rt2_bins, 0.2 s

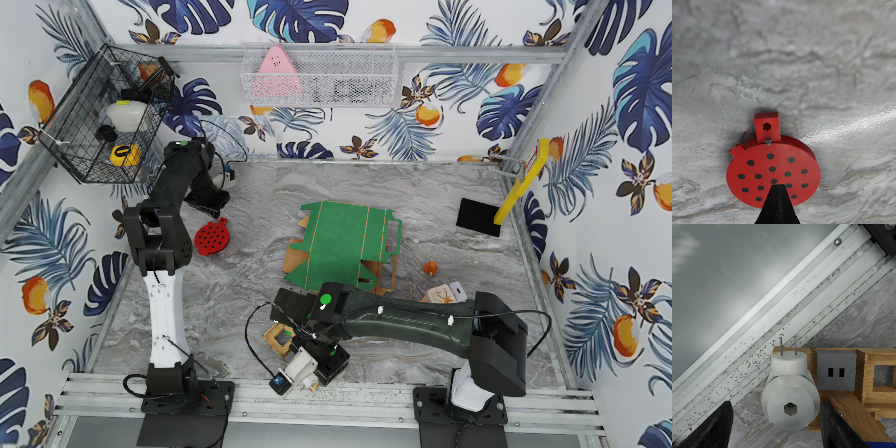R 43 15 127, -28 19 -94, 68 74 -5, 60. L 470 331 71, -2 0 -100, -34 -94 0, 0. Camera -116 -43 903, 56 3 -83, 3 -100 -1

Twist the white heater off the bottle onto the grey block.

0 130 125 131 155 155 128 89 128 128 128 128 128 128 255
